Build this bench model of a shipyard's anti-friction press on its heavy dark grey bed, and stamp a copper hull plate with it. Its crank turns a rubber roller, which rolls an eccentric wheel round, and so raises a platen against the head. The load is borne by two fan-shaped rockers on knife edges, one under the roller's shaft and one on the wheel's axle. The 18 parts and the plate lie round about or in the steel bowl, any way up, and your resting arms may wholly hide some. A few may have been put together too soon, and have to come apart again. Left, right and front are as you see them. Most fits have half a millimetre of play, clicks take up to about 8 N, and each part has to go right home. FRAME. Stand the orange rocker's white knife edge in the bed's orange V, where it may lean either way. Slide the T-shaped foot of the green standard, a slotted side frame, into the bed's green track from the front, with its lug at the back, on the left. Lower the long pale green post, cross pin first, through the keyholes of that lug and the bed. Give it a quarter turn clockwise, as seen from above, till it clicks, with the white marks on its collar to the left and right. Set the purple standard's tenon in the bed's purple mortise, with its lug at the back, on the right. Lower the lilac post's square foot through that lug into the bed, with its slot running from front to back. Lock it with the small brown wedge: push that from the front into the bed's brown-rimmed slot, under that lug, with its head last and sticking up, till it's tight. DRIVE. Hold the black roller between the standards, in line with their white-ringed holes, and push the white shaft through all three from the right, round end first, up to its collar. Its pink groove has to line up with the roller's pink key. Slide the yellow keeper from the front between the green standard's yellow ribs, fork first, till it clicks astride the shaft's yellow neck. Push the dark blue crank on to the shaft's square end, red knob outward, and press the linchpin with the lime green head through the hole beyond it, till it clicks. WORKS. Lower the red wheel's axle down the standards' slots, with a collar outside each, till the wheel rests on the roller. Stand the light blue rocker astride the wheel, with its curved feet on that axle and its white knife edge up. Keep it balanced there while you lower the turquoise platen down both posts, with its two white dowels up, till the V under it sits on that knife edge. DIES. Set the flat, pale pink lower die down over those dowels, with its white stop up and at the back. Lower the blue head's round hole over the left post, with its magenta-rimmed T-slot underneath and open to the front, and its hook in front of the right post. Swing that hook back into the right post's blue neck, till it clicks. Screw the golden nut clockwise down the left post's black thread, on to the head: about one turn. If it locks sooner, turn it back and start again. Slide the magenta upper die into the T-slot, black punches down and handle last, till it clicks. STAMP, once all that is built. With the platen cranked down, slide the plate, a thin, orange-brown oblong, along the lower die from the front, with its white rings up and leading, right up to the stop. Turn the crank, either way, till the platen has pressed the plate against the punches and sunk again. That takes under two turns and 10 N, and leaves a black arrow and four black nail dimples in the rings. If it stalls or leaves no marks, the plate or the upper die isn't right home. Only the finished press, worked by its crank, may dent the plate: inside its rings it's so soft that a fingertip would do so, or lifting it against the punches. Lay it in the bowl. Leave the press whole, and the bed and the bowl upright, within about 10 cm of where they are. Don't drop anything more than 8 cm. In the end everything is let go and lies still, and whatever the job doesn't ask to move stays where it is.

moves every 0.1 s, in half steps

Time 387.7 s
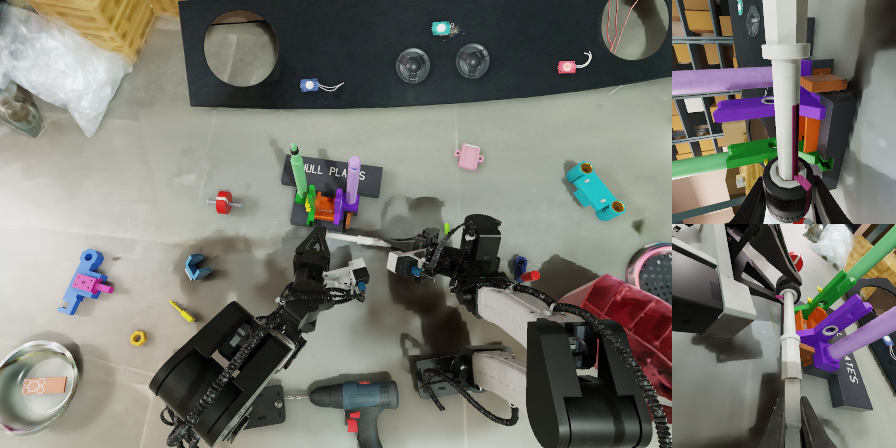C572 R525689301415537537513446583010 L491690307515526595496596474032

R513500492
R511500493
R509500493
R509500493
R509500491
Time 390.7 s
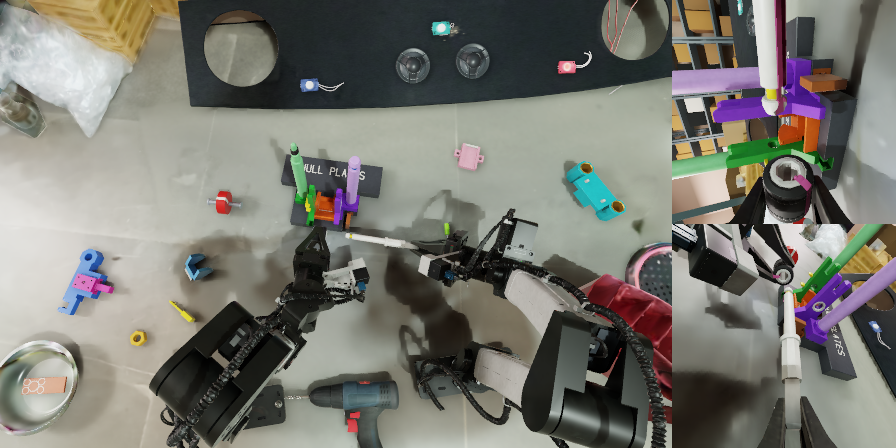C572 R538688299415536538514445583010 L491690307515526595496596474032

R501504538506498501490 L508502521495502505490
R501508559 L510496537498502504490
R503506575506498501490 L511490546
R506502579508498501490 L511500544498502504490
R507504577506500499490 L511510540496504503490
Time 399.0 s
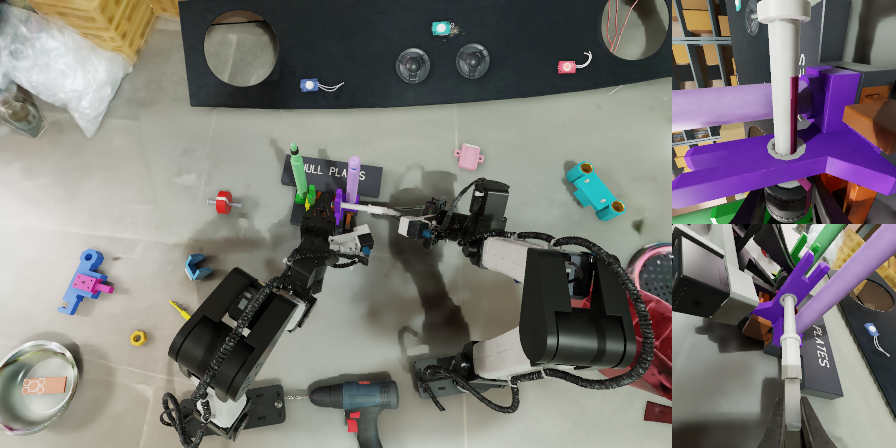C572 R530690318414535537513445583010 L494691325515526595495596474032

R493500507
R491500507
R489500507
R485500506
R485500506
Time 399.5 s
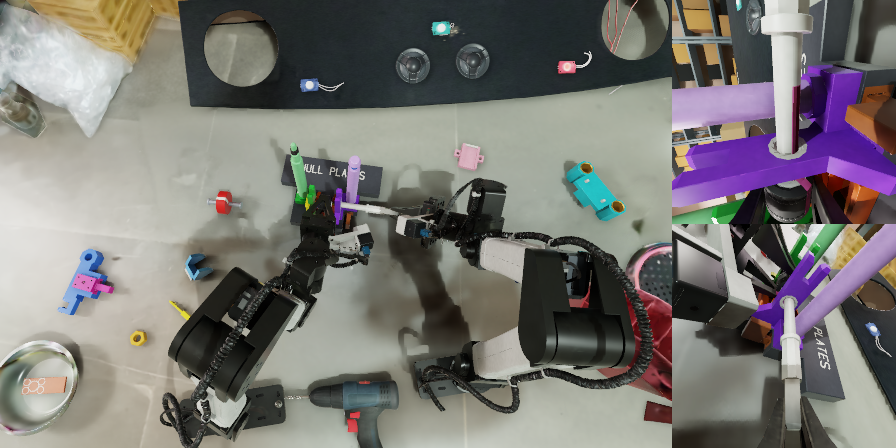C572 R529690319414536537513446583010 L494690325515526595495597474032

R483502504
R488502503
R492502503
R496502503
R496502502
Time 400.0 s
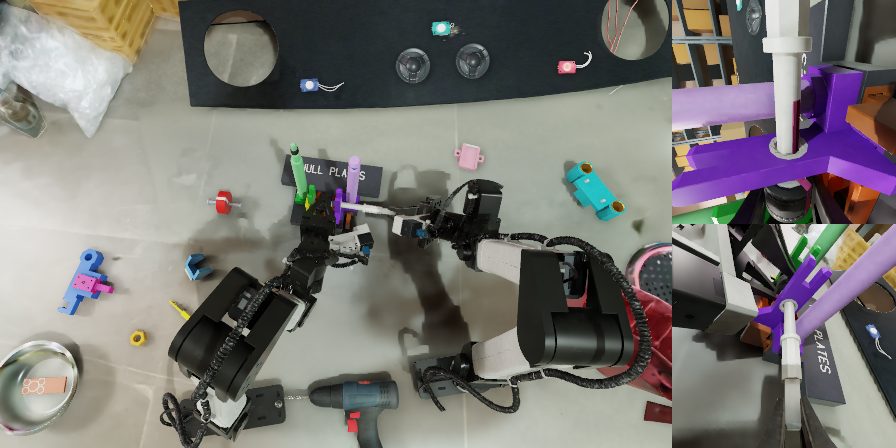C572 R528690319414536537513445583010 L494690325515526595495597474032

R498502502
R496502502
R498502502
hold
hold
hold
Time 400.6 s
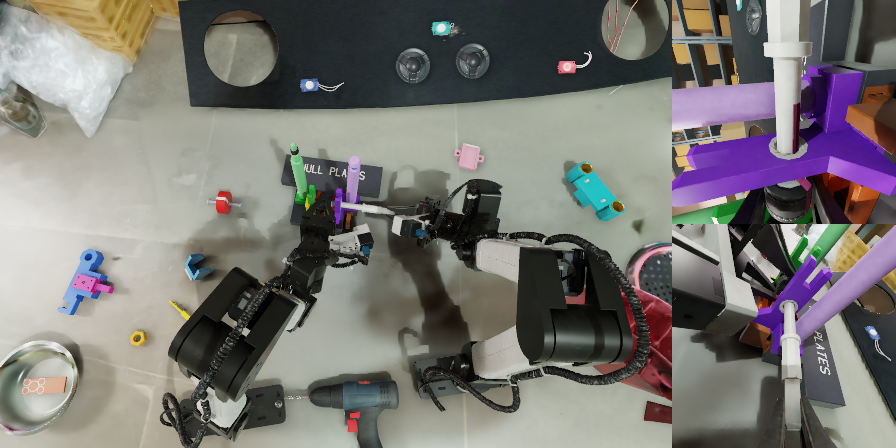C572 R528690319414535537513444582010 L494690325515526595495597474032

hold
hold
hold
L498500498500500500514
L498500498500500500512
L498500498500500500511
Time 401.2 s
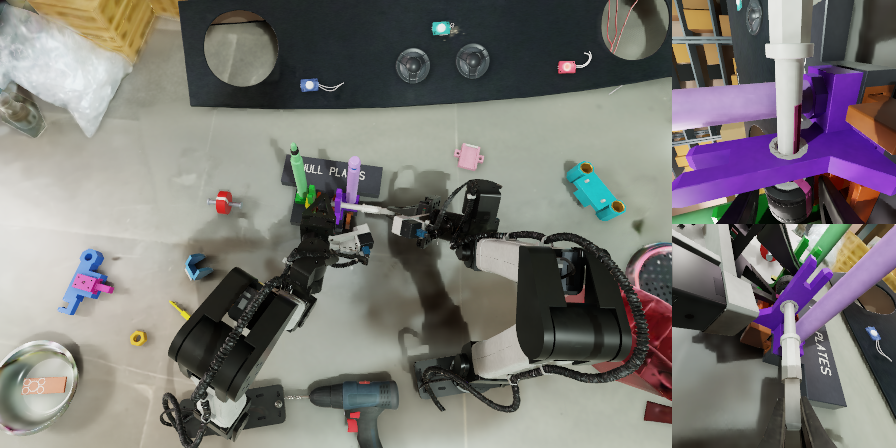C572 R527690319414535537513445582010 L494690325515526595495597474043

hold
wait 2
R502498502502500500490 L496496483
R502496504504500502490 L494492469500498500500
R498496502504498502490 L489484444
R492494501503496504490 L487474428
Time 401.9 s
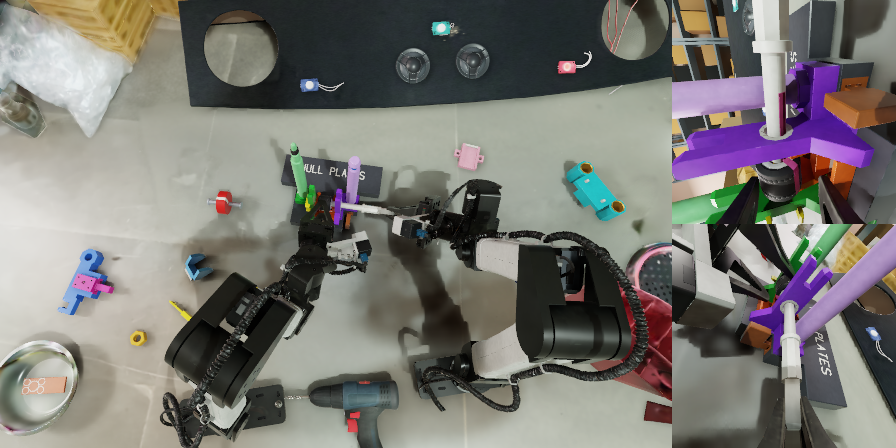C572 R527690319413534536513445582010 L493691319515528595494596473043

R488492501503496504490 L490472432
R484490500503496504490 L494468451505498495500
R480490502506496503490 L495470477505496495500
R475490503506496501490 L493478489503494494500
R471488505508496501490 L495484495503494494500
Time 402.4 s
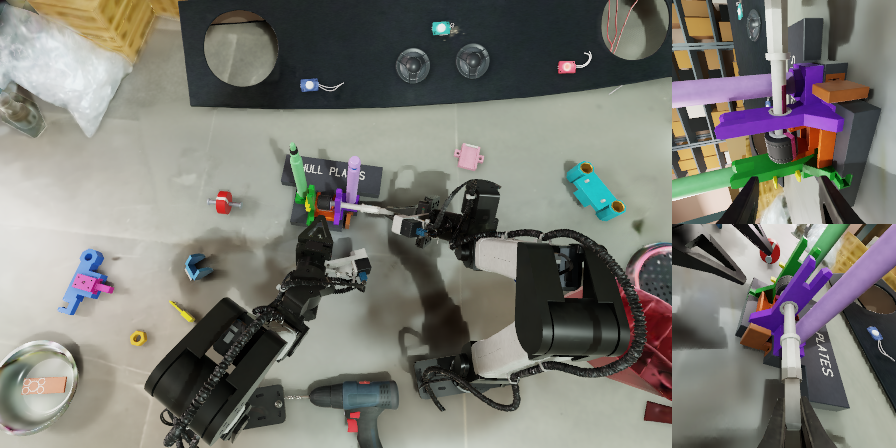C572 R527691319413534536514446583010 L493688312516527595493596474043

R467488504508496501490 L495490495501494494500
R461488505510496501490 L495490495501496494500
R457488507512496499490 L495490495501496494500
R451486508512496499490 L497492496
R446484510514494498490 L498494498
